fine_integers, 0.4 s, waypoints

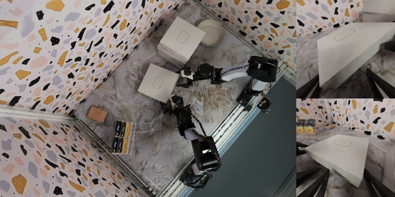R 409 -66 75, 70 62 -34, 65 -76 -4, 79. L 379 68 41, 87 -28 -40, -35 -93 -12, 93. Camera 367 282 1164, 10 -13 -99, -79 -62 0
40905,-6550,7516,-21380,-7647,-14802,7917,37948,6819,4135,24915,-5555,16614,9268

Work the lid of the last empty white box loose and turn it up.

41043,-6096,8518,-20955,-7730,-15243,7962,38761,6689,6252,24300,-5307,17842,9202
